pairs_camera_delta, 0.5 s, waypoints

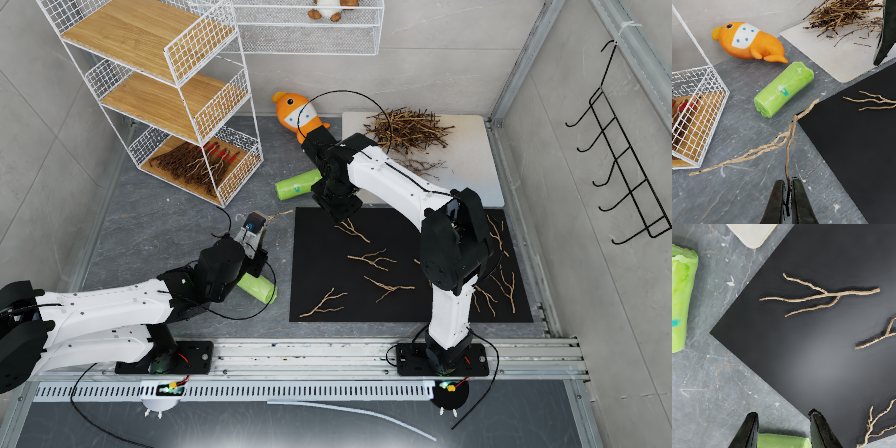R -10 -29 897, -14 38 92, 68 71 -19, 31. L -169 22 861, 33 -54 77, 87 50 -2, 4. Camera 891, 3 -51 -86

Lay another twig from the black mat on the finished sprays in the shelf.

R: position x=+50 y=+19 z=+27 rotation rx=+19.9 ry=-21.1 rz=-42.1 grip=+8 | L: position x=-158 y=+10 z=+2 rotation rx=-2.5 ry=-2.3 rz=-15.2 grip=-4
